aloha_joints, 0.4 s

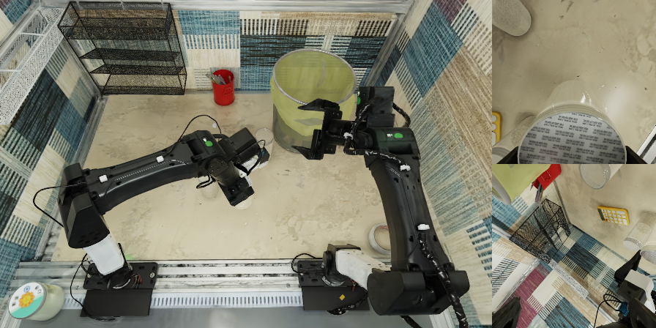R joints 1 65 74 -51 -43 102, 292 -189 322, 54 68 -50, -77 14 -62, 94. L joints -59 102 92 -64 -4 2, 213 -28 166, 19 -22 -96, -87 -49 -6, 86. Camera -129 -45 842, 52 -1 -85, -1 -100 1
[-1.032, 1.773, 1.605, -1.109, -0.063, 0.039, 0.91, 0.018, 1.138, 1.287, -0.882, -0.746, 1.775, 1.00]

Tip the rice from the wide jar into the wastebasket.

[-1.040, 1.852, 1.633, -1.185, -0.014, 0.006, 0.48, 0.018, 1.123, 1.290, -0.850, -0.745, 1.773, 1.00]
